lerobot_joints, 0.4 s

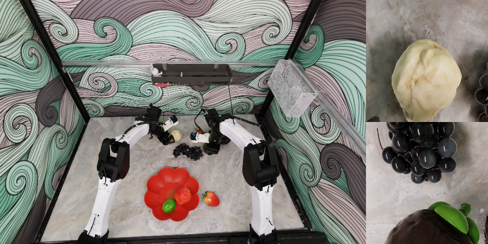R joints 17 122 102 -63 -1 -57, 422 -169 96, 13 6 -99, 96 -27 11, 58. L joints -19 142 121 -40 23 32, 533 44 63, 28 -52 -80, -85 -52 3, 83. Camera -124 9 886, 68 -4 -73, -4 -100 2
{"right_j1.pos": 17.2, "right_j2.pos": 121.8, "right_j3.pos": 102.2, "right_j4.pos": -62.8, "right_j5.pos": -1.4, "right_j6.pos": -57.1, "right_grip.pos": 61, "left_j1.pos": -19.1, "left_j2.pos": 142.5, "left_j3.pos": 121.4, "left_j4.pos": -40.4, "left_j5.pos": 23.3, "left_j6.pos": 32.4, "left_grip.pos": 88}

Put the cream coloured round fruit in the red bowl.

{"right_j1.pos": 25.4, "right_j2.pos": 116.6, "right_j3.pos": 96.4, "right_j4.pos": -63.6, "right_j5.pos": -0.9, "right_j6.pos": -69.9, "right_grip.pos": 18, "left_j1.pos": -22.1, "left_j2.pos": 151.9, "left_j3.pos": 130.2, "left_j4.pos": -35.9, "left_j5.pos": 20.0, "left_j6.pos": 27.6, "left_grip.pos": 87}
